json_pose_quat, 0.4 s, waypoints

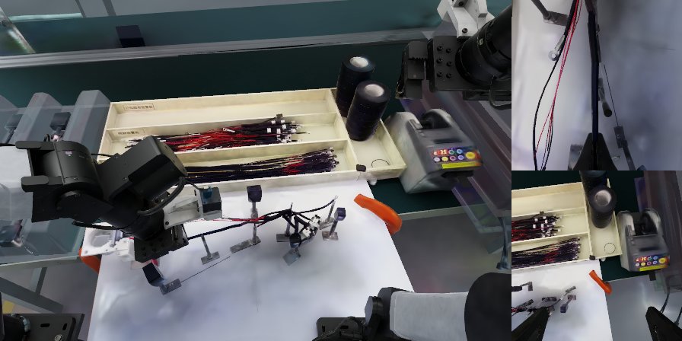R 275 -359 318, 49 -1 -87, -3 -100 0, 95. L 147 27 90, 8 -33 -94, -96 -28 2, 4. Camera -69 -106 596, 59 0 -81, 0 -100 0
{"right": {"position": [0.275, -0.359, 0.318], "rotation": [0.004, 0.967, -0.014, 0.254], "gripper": 0.095}, "left": {"position": [0.147, 0.027, 0.090], "rotation": [0.111, 0.788, -0.591, 0.133], "gripper": 0.004}}

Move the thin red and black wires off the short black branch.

{"left": {"position": [0.145, 0.027, 0.073], "rotation": [0.115, 0.799, -0.570, 0.153], "gripper": 0.000}}
